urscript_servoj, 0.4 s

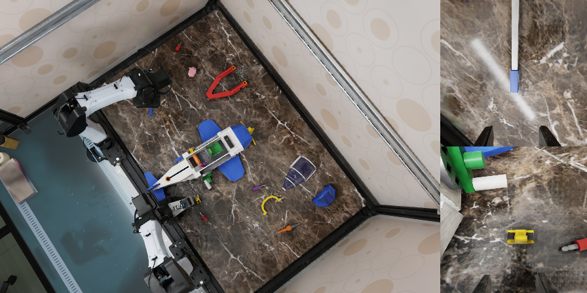R joints 88 88 42 -47 43 98, 125 -101 67, 67 -9 -73, -18 -98 -5, 38. L joints -2 90 65 -71 -3 -57, 242 310 107, -12 5 -99, 81 -57 -13, 38. Camera 262 -157 1346, 9 12 -99, 81 -59 0
servoj([1.5303, 1.5293, 0.7302, -0.8183, 0.7590, 1.7173]) # right
rq_move(150) # right
servoj([-0.0302, 1.5716, 1.1286, -1.2364, -0.0543, -0.9990]) # left
rq_move(151) # left

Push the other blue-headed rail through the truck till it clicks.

servoj([1.5272, 1.5352, 0.7282, -0.8501, 0.7865, 1.7161]) # right
rq_move(148) # right
rq_move(155) # left
